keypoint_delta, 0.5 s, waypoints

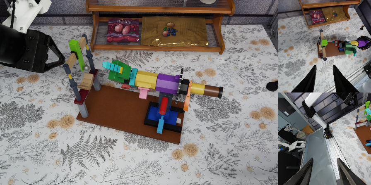R 164 246 25, -92 40 -1, 18 44 88, 60. L -175 323 321, 35 79 50, 91 -18 -36, 43. Camera 590, 1 81 59, 100 -1 0

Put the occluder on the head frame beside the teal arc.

R499463495493488507522543464 L497495494511505475505513481
